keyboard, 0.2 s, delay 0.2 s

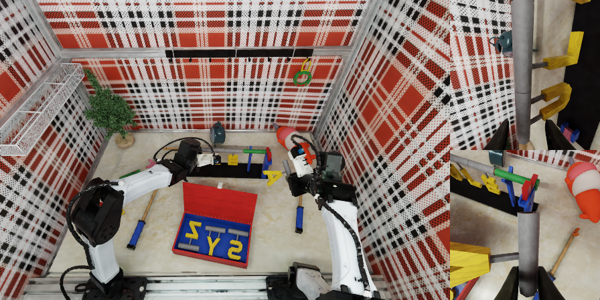R 233 648 423, -25 71 66, 94 1 35, 19. L -121 723 598, 12 54 83, -3 84 -54, 40. Camera 882, 0 76 65, 100 0 0

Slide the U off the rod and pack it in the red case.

R> x4 L> d1 f2 w4
